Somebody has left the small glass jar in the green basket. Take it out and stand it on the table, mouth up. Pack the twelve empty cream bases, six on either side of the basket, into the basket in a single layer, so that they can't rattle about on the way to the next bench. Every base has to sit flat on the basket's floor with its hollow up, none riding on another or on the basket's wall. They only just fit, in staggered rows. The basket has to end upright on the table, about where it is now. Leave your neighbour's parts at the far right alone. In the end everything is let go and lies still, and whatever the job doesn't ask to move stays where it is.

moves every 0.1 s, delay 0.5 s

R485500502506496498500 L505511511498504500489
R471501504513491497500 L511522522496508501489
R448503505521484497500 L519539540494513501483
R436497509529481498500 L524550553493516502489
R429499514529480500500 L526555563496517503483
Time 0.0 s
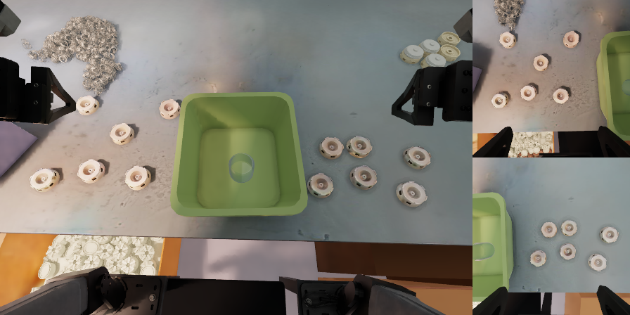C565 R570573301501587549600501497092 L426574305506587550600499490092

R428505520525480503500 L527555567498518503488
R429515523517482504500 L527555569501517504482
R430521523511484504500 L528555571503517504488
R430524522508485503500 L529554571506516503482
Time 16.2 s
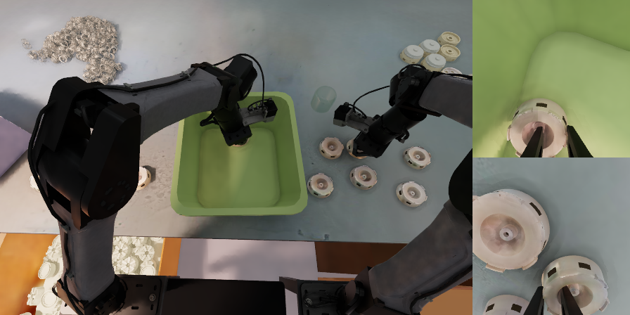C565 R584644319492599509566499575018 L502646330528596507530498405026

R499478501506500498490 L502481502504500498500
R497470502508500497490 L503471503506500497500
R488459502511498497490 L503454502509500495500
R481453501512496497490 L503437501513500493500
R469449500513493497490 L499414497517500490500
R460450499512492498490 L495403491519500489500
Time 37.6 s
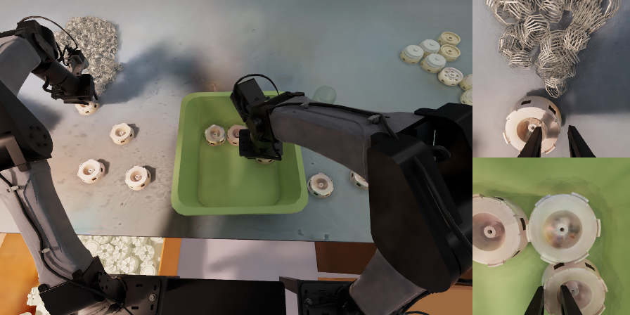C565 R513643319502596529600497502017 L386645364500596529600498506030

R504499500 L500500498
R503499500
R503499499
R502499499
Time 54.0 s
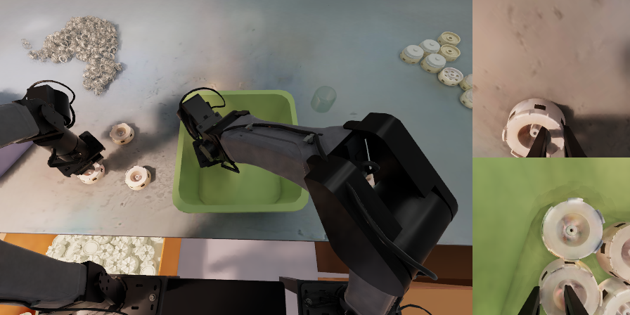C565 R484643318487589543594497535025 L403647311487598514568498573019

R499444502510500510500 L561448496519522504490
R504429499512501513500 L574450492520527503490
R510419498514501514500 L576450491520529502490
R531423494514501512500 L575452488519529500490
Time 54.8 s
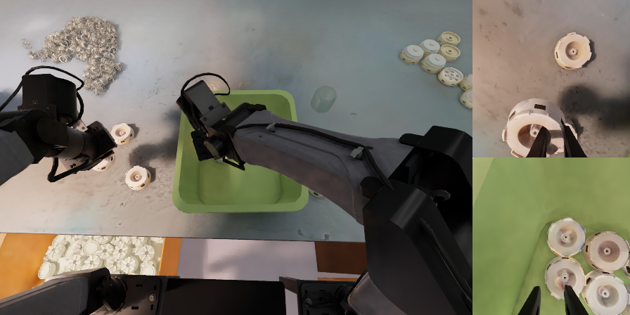C565 R485620319477580555594504534025 L430621312493587550588482543018

R575496478505501496500 L585462493508530497490
R574500479505503496500 L586475495503529499490
R573501480505505496500 L585495495497527503490
R572507480504507495500 L563530495489519509490
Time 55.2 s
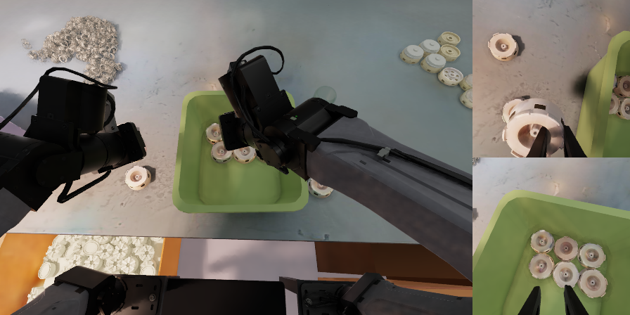C565 R509606316480572567596502527025 L456610308514579559597477508018

R571512481502508495500 L542554495485513513490
R569518482498510495500 L515568496482506516490
R568521483496511495500 L502570499482502516490
R566523484492512497500 L499557500486501513490
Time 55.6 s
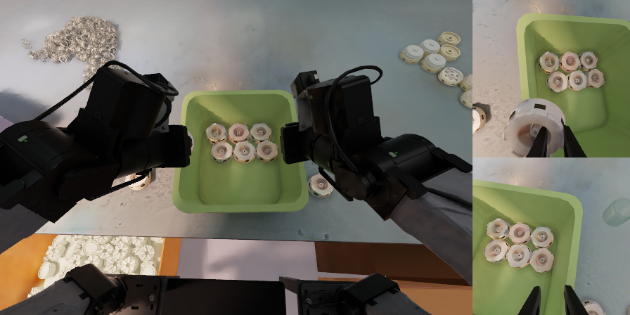C565 R535607311491570571598496517025 L482605305531579553595476479018

R566525484490512498500 L500545501489501510490
R566526485488512501505 L503529503493502506490
R566530486486511504505 L505520505495502504490
R562526489487509506500 L505509505
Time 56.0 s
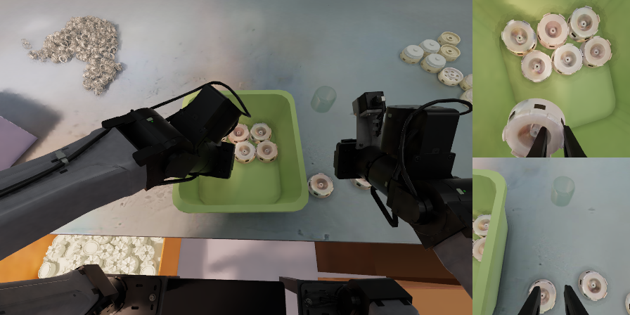C565 R563612304511572569599488497025 L490628302519593532596489474018

R559518496491506507500 L504502504
R543516504494502508500 L503497503
R528521506494499509500 L504495503
R510522509496497509500 L504495504
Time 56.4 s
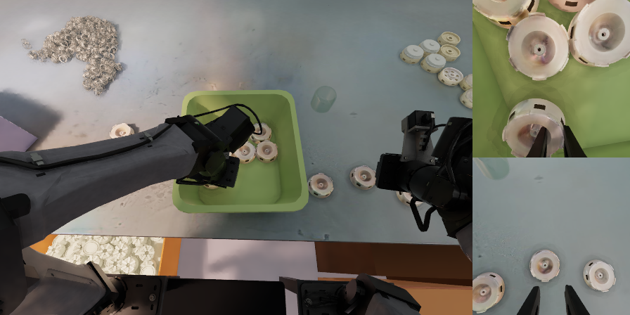C565 R588623295526582552596484476030 L489643300507598520597498475018

R502520510497496509500 L504495504
R499509510500497507500 L503496503
R500500511503498504500 L502498501
R499495511505498503500
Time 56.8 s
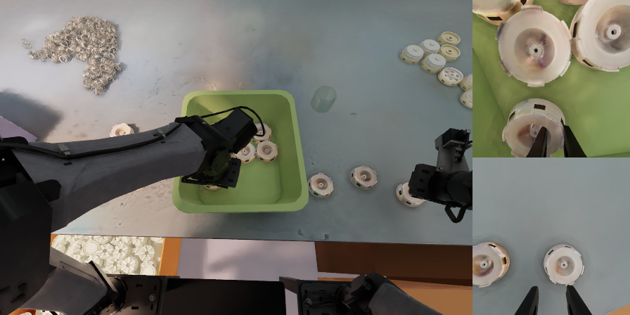C565 R606632290525590535593487467030 L489645300506598518597498475018

R498494510505498503500
R498494510505498503500
R498494510504498503500
R499495509504499502500
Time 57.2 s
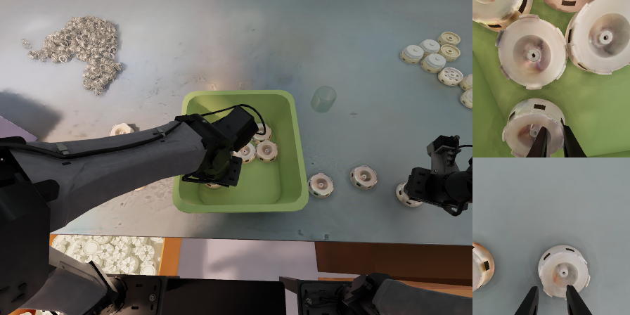C565 R606638290519594529595490470030 L489644301507598519596498474018

R499498506
R498501502
R499502500
hold
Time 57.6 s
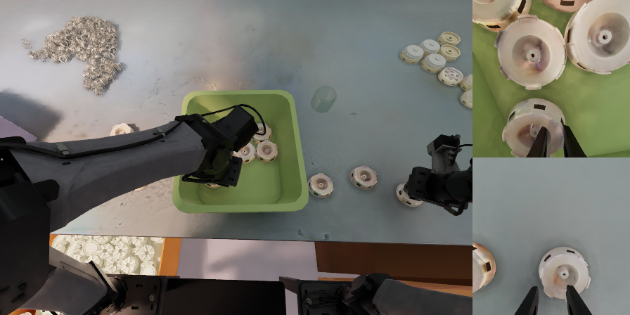C565 R606637291518593532595492470030 L489644301507598519596498473018

hold
hold
hold
hold
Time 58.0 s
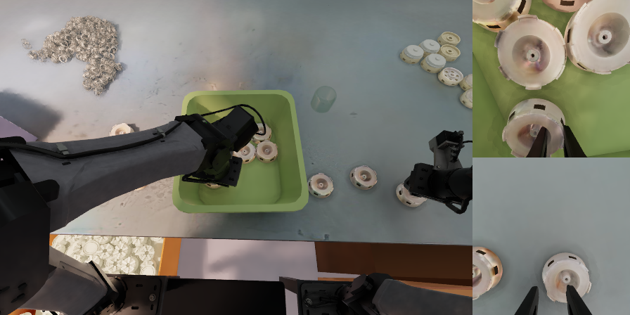C565 R606636293517592534595494471030 L489644301507598519596498473018

R501505500498501501500 L499502502500499500490
R501510500497501502500 L498505503499498501490
R500515498495501504500 L497507506499497501490
R500516498495500504500 L495509508498497501490
R501513499496500503500 L493511507498496502490
R500511498496500503500 L492512507497496502490
R500506500 L494510506498497502490
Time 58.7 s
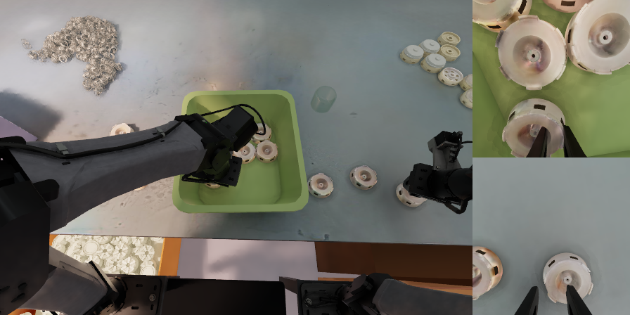C565 R605639292514594532596495471030 L489644302507598520597498474018

L495510507498497502490
L496505505499498501490
R501498501 L497502504500498500490
R501498500 L498501502
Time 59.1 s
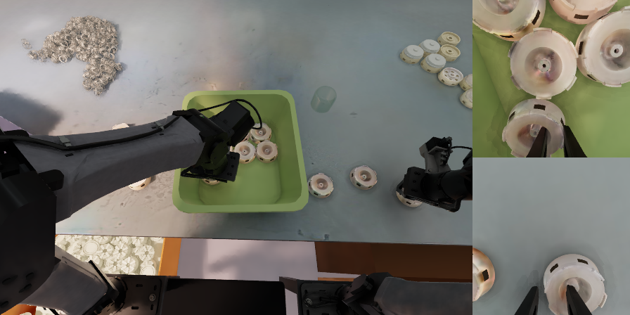C565 R605644291510596527596498471030 L487645305506598519597498477018

L499502501
hold
hold
hold
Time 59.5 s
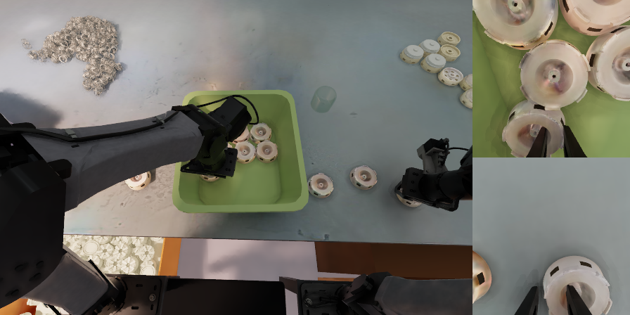C565 R605644291510596527596498471030 L486645307506598519598498480018

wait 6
R500500500500500499480 L500501500500500500514
R500500500500500499480 L500501500500500500508
R500500500500500499488 L500501500500500500506
R500500500500500499492 L499502499
R500500500500501499492 L499502499
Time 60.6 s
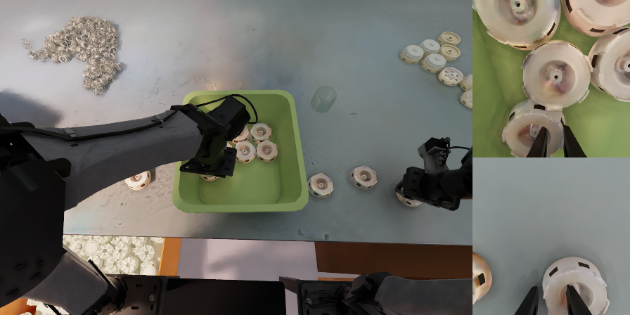C565 R605644292510596527596498471030 L486645307506598519598498480018

R500500500500501499492 L499502498
L499502498
R500491499503501497490 L499496499500500500500
R500481499506501495490 L500491500502500499500
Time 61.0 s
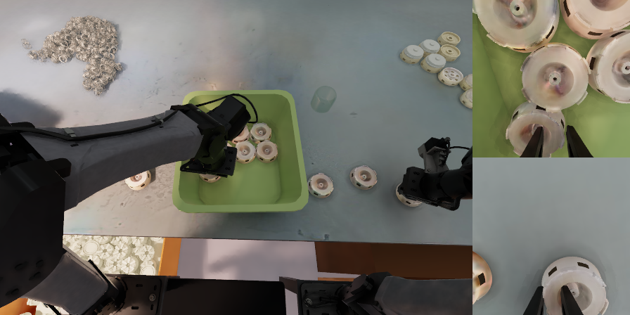C565 R605644292510596527596498471019 L487645308507598520598497480026

R490468500510498492490 L501482501504500497500
R480460501512495490490 L502474503506500495500
R456458502515487489490 L504458503510500492500
R436460504516481489490 L505444503513500489500
R421462503518475490490 L504427500518501486500
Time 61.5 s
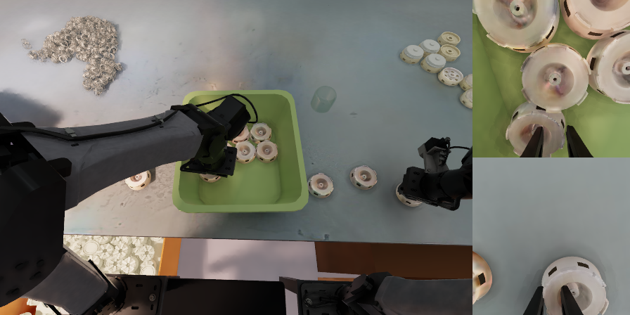C565 R605643292511595528596498471019 L487645308507598520598497480026

R420461504520473490490 L503418497520501484500
R420461503521471493490 L483422503522494485500
R421462503520470496490 L464431509521487487500
R421465502516469499490 L439460520516477492500
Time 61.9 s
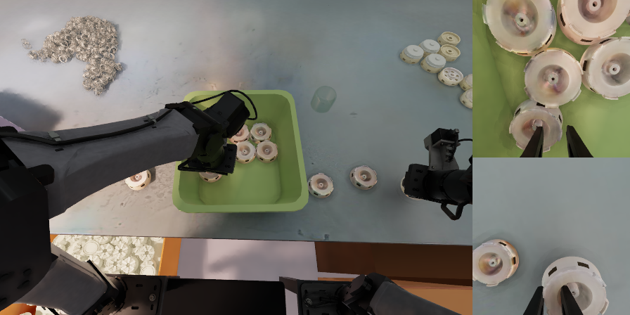C565 R595629293519588544598489481019 L488638309512596526598494480026

R419468502512468501490 L426481530513470496500
R417472503506468503490 L421501534508467500500
R416469505503469503490 L422510535505467502500
R415469510500470502490 L425516536503468503500
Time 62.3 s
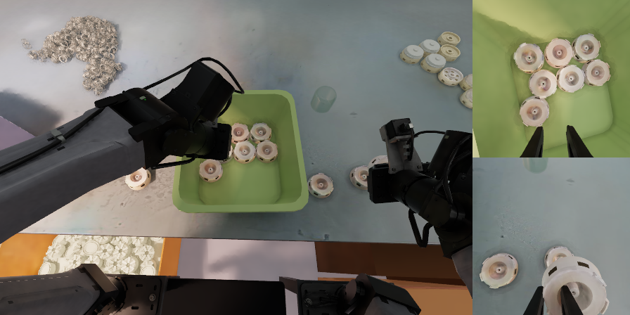C565 R568615296507572569597478514019 L487613313526584547596481480026

R413478510496472501490 L426526537501469505500
R413493509492475498490 L428533537498471505500
R413501507491477497490 L429532537498472505500
R427522506488483494490 L434526538500475505504
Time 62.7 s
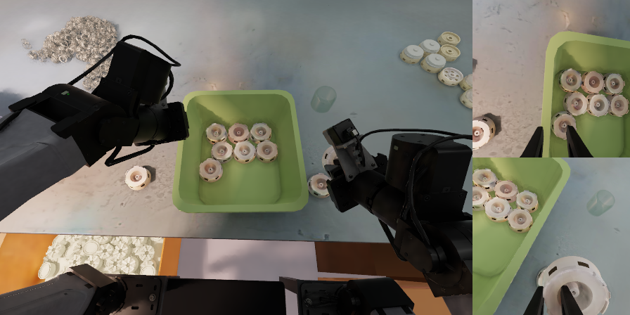C565 R540607295477567571583476550018 L461611323510581558597480512026

R440542507485488491490 L439520540503477505500
R465563505482494488490 L455518532503483505500
R481570503482498486490 L468520525501488505500
R492559502486501489490 L483518516499493504500
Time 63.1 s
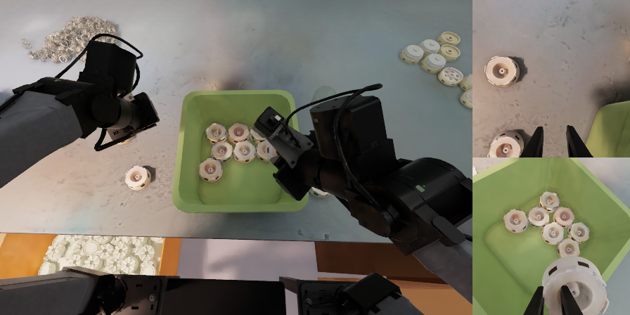C565 R512606297458576550560481578018 L437625332488586550589487543026

R492547504489501491490 L490515512499496503500
R492532505493501495490 L493505509501497503500
R491524507495501496490 L494498508503497503500
R493513505 L495493508504497503500
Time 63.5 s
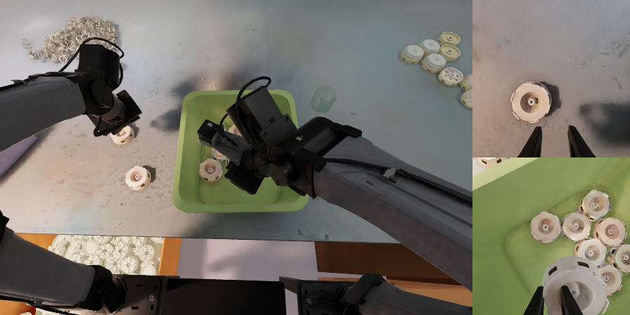C565 R499626297466590527548492587018 L421636341477587542580492560030

R493506505 L495492508504498503500
R494501504 L495492507503498503500
R494500504 L495492507503498503500
R494500504 L496493506503498503500
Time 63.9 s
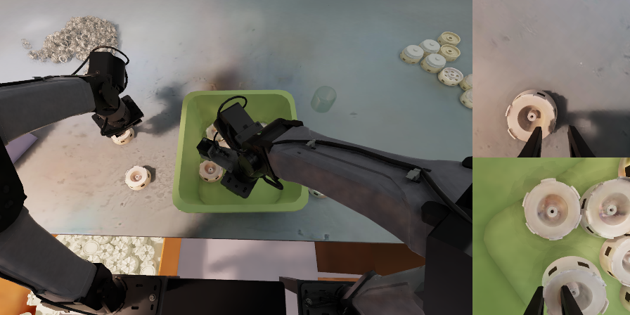C565 R499640296476596515547498588018 L419642341476589538579495562030

R494500504 L497497503
R494500503
R496501502
R497501502
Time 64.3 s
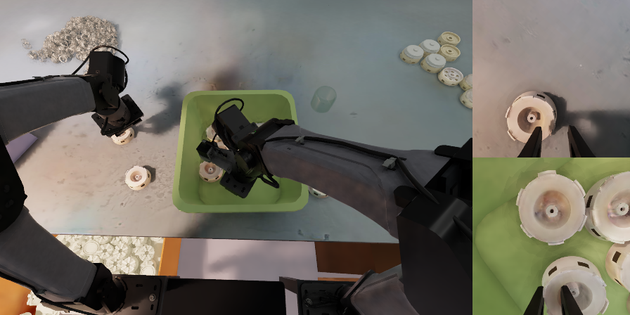C565 R499641296477596514547499588018 L419641343474588540578495562030

R498500502
R499499502
R499499502
hold
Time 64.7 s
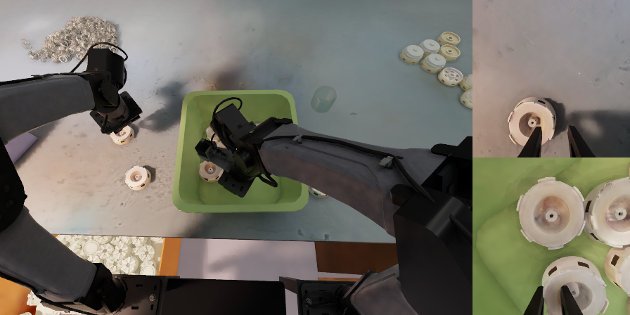C565 R498641297476596514548499588018 L418640344472587541577495563030

hold
hold
hold
hold
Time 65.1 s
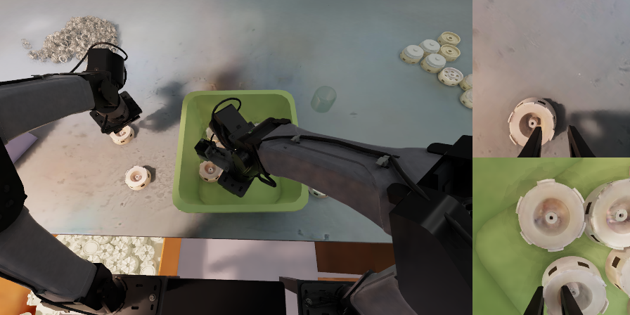C565 R498641297476596515548498588018 L418640344472587541577495563030

R500503501 L498505498499500499500
R499506502499500499490 L496509497497499499500
R498507504 L497515495496499499500
R498508505 L497521494494499499500
R498506506 L497520494494499499500
R498505507499501499490 L497518495495499499500
R498505507 L497511496497499499500
R500506506 L497506498
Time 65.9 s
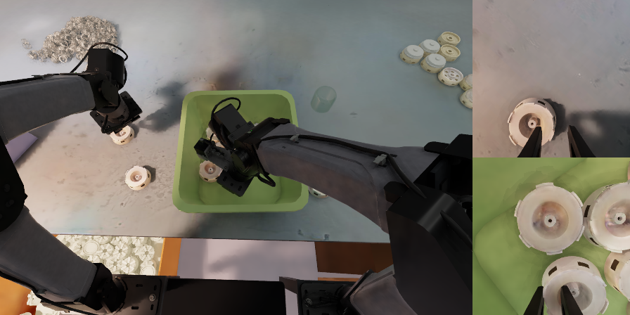C565 R497643298477596514548499588018 L418642343472588539577496563030

R502502504499501500490 L497503498
R502498504500501500490 L498503498
R501499502 L498503498
L498503498
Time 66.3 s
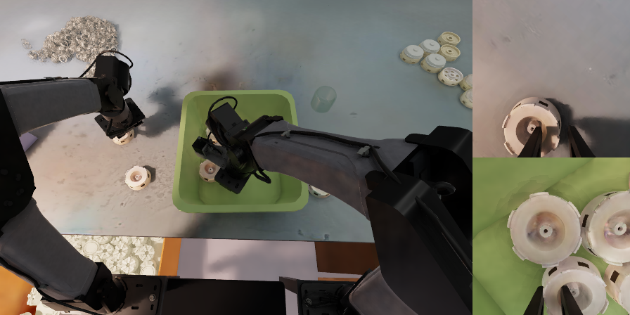C565 R495643300476596515548498588018 L417646342472589535577499564030

L498503498
R502500500 L499503498
R502500501 L500502499
L501501499
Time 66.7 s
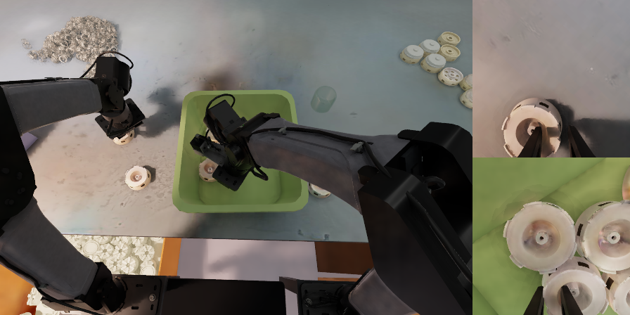C565 R495643301476596516548498587018 L417646342472589536577499564030

L502501499
hold
R502501499
R502501499
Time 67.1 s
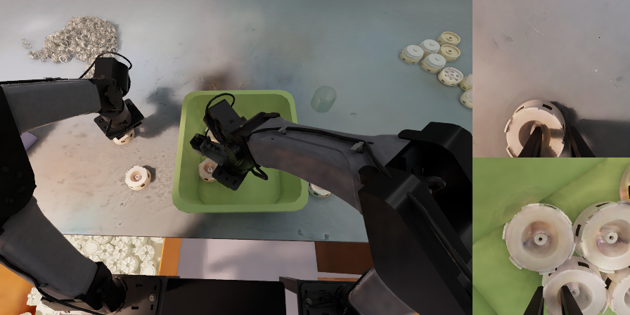C565 R495643301476596516548498587018 L416647342471589535576499565030

R502501499
R502501499
R502501499
R502500499500500500514 L500500499499500500480
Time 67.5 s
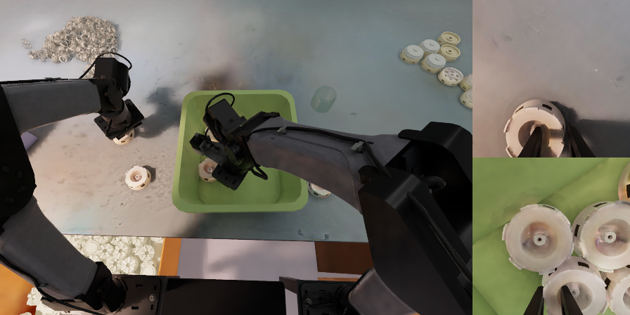C565 R494643302476596516548498587018 L417647342472589535576499564030

R502501499500500500508 L500500499499500500480
R501501499500500500505 L500500499499500500489
R501501498 L500500499499500500491
R501501498 L500500499499501500491
L500500499499501500491
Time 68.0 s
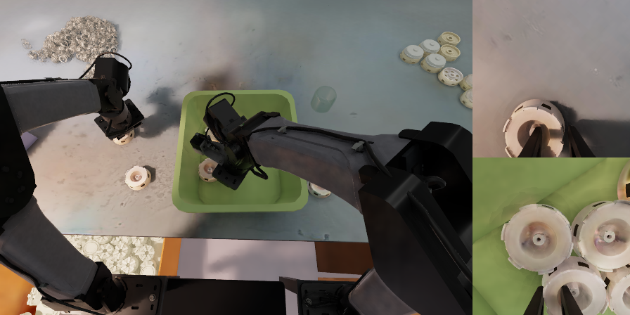C565 R495643302476596516549498587020 L417647342472590535576499564021

R501501498
R500495499501500501500 L500491500502501501490
R499490500502500502500 L500482500504501501490
R498480501504500504500 L506468499508502501490
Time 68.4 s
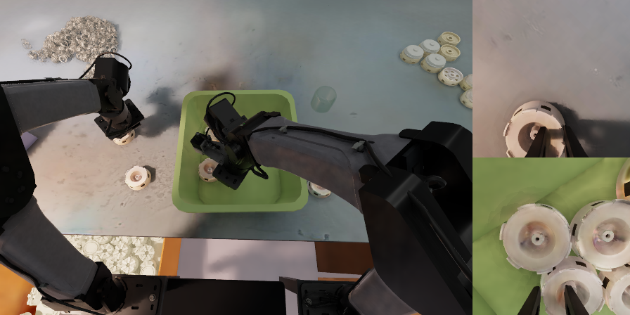C565 R495643302476596516549498587026 L417647342472590535576499565020

R497470502507500506500 L512455496511504501490
R498453502511500509500 L531441490514510500490
R499441502513500511500 L547435485516516500490
R506425501517502514500 L562435481517521500490
R512416500519504516500 L566437477517524500490
